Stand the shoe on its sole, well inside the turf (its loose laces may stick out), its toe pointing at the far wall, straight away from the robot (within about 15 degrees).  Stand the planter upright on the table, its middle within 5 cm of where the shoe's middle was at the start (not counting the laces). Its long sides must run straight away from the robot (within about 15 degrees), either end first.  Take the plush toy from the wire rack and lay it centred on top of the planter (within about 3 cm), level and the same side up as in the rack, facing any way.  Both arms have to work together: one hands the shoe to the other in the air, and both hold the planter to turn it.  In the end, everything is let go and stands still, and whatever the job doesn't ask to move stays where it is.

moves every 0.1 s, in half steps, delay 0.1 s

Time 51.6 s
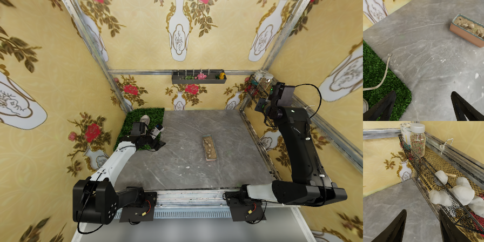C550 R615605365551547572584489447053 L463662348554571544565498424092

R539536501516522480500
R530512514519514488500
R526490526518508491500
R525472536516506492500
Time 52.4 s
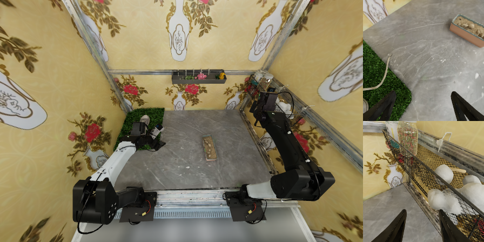C550 R622614374562539567577485438053 L463662348554571544565498424092

R517486541505502497500
R514486536
R513486532
R507486519
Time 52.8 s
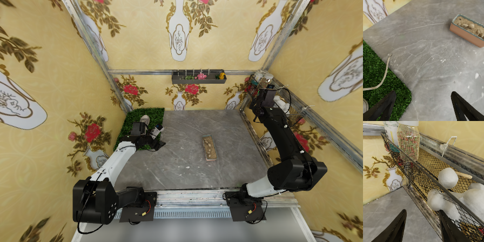C550 R625614380563539567576484437053 L463662348554571544565498424092

R504488510
R502488503
R501488502
R501488502
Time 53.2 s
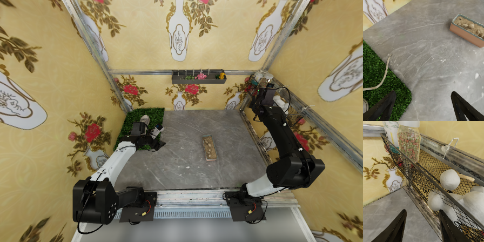C550 R625613381563538567576484437053 L463662348554571544565498424092

R502488503
R501490502
R501492502
R503496501
hold
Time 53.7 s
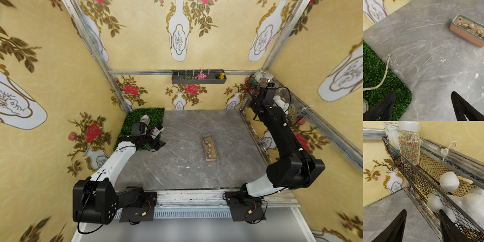C550 R625612382563537568576485437053 L463662348554571544565498424092

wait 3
R508500502
R514500503
R512500504
R506504506
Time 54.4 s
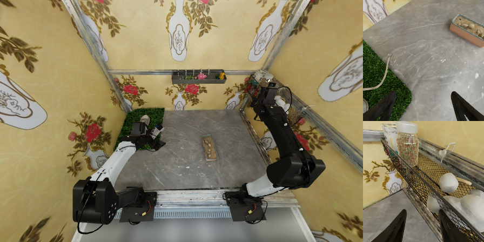C550 R627611382564536568576485436053 L463662348554571544565498424092

R499506506
R498506504
R498506504
R498506504
R498504504
R499504503
hold
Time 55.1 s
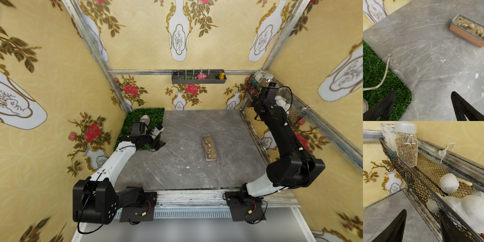C550 R627612382564537568576485436053 L463662348554571544565498424092

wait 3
R491498489
R482498479
R469484463501498502500
R461470447502494506500
R468426442504482517500
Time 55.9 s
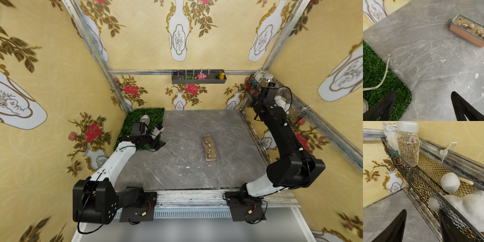C550 R626611381563537568577485438053 L463662348554571544565498424092

R482392445507470529500
R512396440510462538500
R536430427506456543500
R533498434494456542500
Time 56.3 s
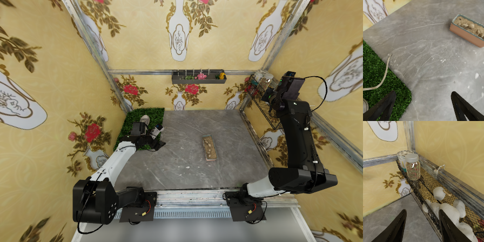C550 R628591374552534579584499446053 L463662348554571544565498424092

R513524446492454539500
R487524465493458530500
R474520481496464524500
R467510490496474517500
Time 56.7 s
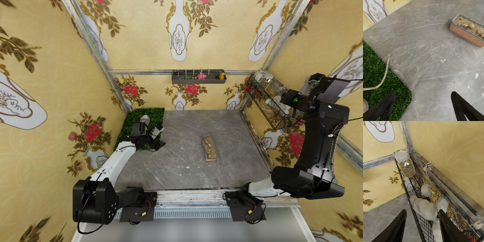C550 R638590365535541584589512457053 L463662348554571544565498424092

R472508497496482509500
R479510497497490507500
R486514497496494505500
R490516495495496503500
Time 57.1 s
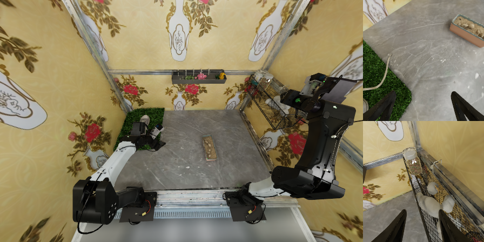C550 R635590365526541587592516464053 L463662348554571544565498424092

R492516495495496503500
R492514495495498503500
R494514494495498503500
R497510495
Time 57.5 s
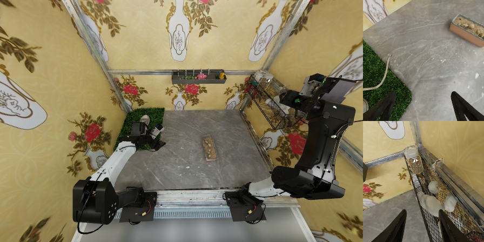C550 R634591365525543587592517466053 L463662348554571544565498424092

R498504497
hold
R501496497
R501494497
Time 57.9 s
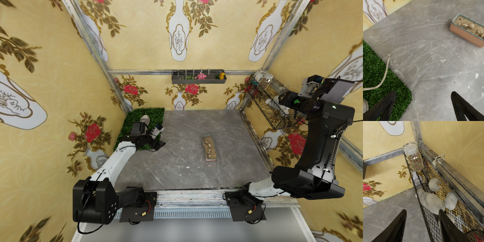C550 R634592364524545586592517466053 L463662348554571544565498424092

R499494498
R499496498
R499494498
R499494498
R499494498
R499496498
R508498509502494506500
R518502517501488513500
R534510535501476523494
R545526552498464534494
R534548554492462536493
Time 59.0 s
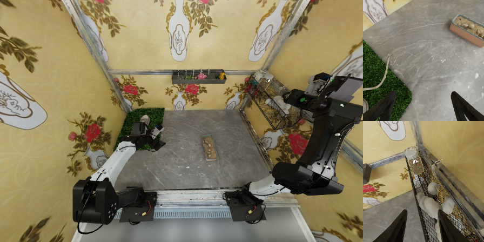C550 R638589366518543589593522471049 L463662348554571544565498424092

R514560544487466532500
R487562525485474524500
R478552514485480517500
R482550509486486511500
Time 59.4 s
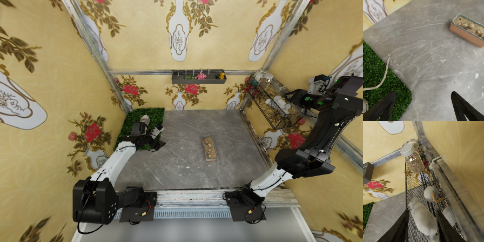C550 R644596372501548588592533481045 L463662348554571544565498424092

R491552513487488509500
R495556515485490507500
R499560517484492508500
R499552517487494509500
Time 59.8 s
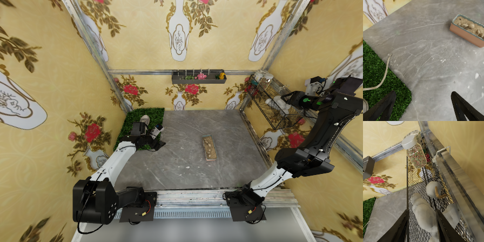C550 R643599371497551586593534483045 L463662348554571544565498424092

R498540515490494506500
R496526512493496504500
R496520512495496503500
R496518512496496505500
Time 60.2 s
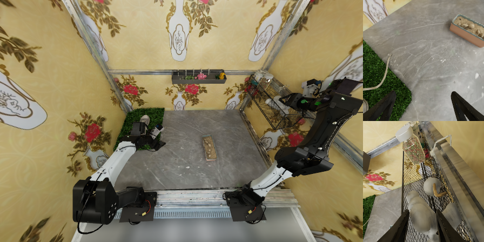C550 R643603371495554584592535483045 L463662348554571544565498424092

R497518514498496504500
R499520513
R498516508
R500512507
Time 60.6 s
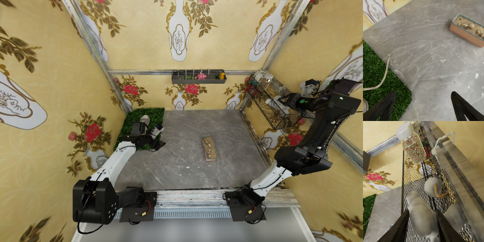C550 R642604372494555583592535484045 L463662348554571544565498424092

R503508505
R502504503
hold
hold
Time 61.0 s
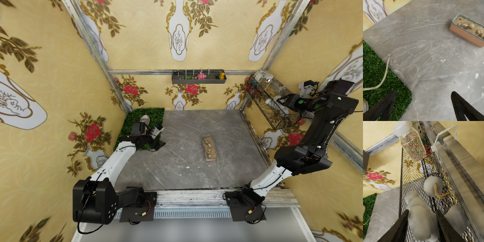C550 R642605373492556583592536484045 L463662348554571544565498424092

R500496500
R502496499
R502496499
hold
R501496497
R501496497
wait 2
R501500502
R500502504
R500502504500500500495
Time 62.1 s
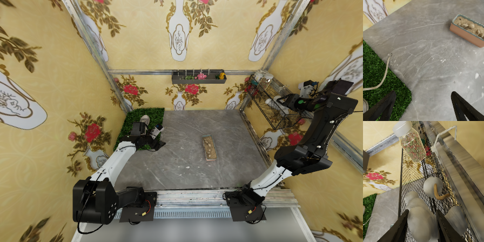C550 R642605373492555583592536484045 L463662348554571544565498424092

R499502503500500500495
R498500501498502501492
R498502501497502499492
R500502500497502499492
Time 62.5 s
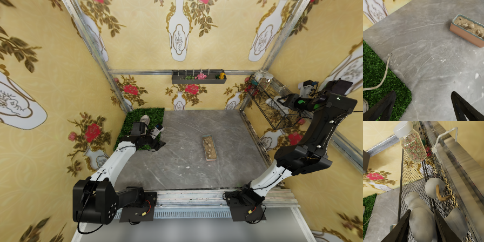C550 R642605374492555583592536485037 L463662348554571544565498424092

R502504499497502499492
R502504499497502499492
R502504499497502499492
R502504499497502499492
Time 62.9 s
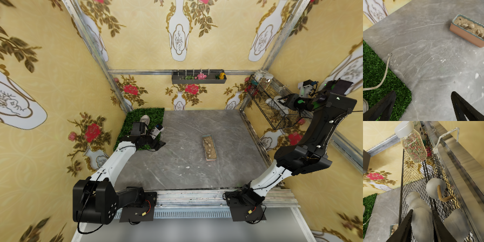C550 R642605374492554583592536485030 L463662348554571544565498424092

R502504499498502501492
R502506499498502501492
R502506499498502501495
R502506499498500501506
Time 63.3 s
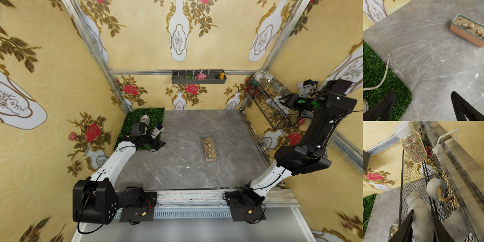C550 R642605374493555583592535485027 L463662348554571544565498424092

R502506499
R502504499
R502504499
R502504499
R502504499
R500504500
R500504500
R500504500
hold
hold
R498504501
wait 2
R499500498500510500500
R498496497502518499500
R497490492502530496500
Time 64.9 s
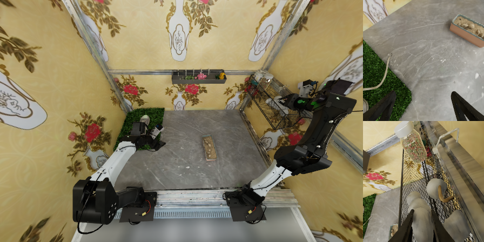C550 R642605374493554584592536485027 L463662348554571544565498424092

R498484489501540494500
R501478487502544489500
R506472487505544485500
R510468486505534471500
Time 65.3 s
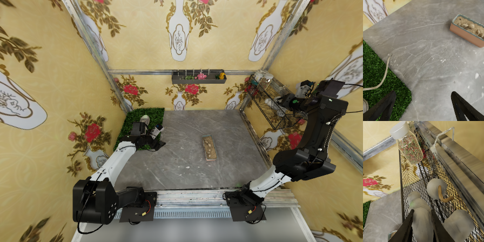C550 R640605374506555583590532472027 L463662348554571544565498424092

R512466485505524459500
R515464486503516448500
R515462486503510441500
R513460487501506438500
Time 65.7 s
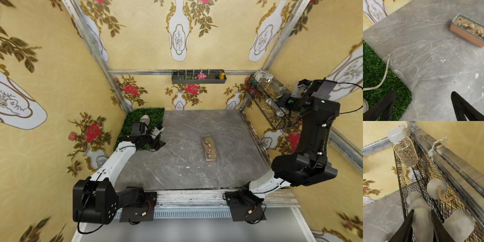C550 R640604373521553582592518464027 L463662348554571544565498424092

R511458488501504435500
R510456486500504433500
R509454487500504433500
R509454485500504433500
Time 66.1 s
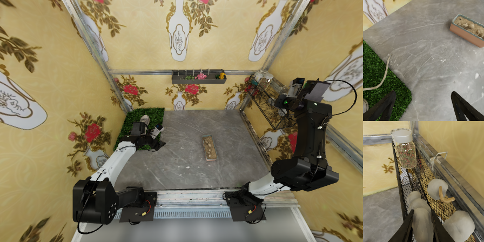C550 R640602373534547581593492465027 L463662348554571544565498424092

R509452485502504432500
R506444484504504431500
R504436483502504430500
R501430483504504431500
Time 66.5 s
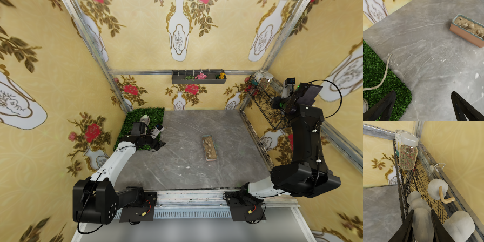C550 R639600374546537581587461468027 L463662348554571544565498424092

R500424481506504432500
R499424479508504442500
R500424478513504454500
R503426479516504466500
